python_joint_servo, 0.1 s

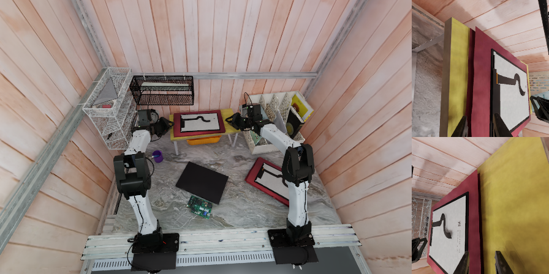R joints 15 127 109 -16 -27 46, 573 -67 194, 59 64 -50, 2 -63 -78, 26. L joints 7 116 94 -19 40 -36, 546 260 196, 65 -57 -51, 8 -61 79, 26. Camera -104 103 896, 62 -4 -78, -4 -100 2
right.servo_j([0.264, 2.209, 1.897, -0.277, -0.466, 0.810])
right.gripper.move(0.026)
left.servo_j([0.123, 2.018, 1.634, -0.332, 0.697, -0.636])
left.gripper.move(0.026)

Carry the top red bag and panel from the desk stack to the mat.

right.servo_j([0.267, 2.041, 1.759, -0.313, -0.442, 0.811])
left.servo_j([0.130, 1.857, 1.517, -0.372, 0.737, -0.595])
